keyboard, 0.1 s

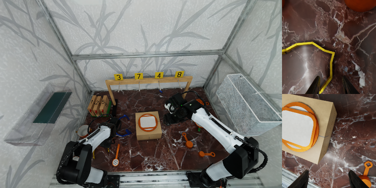R 159 691 354, -29 94 17, 92 22 32, 63. L -285 832 272, -47 89 1, 7 2 100, 38. Camera 869, -2 76 65, 100 3 0

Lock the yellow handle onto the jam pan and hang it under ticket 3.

L> a1 f2 s1 x1
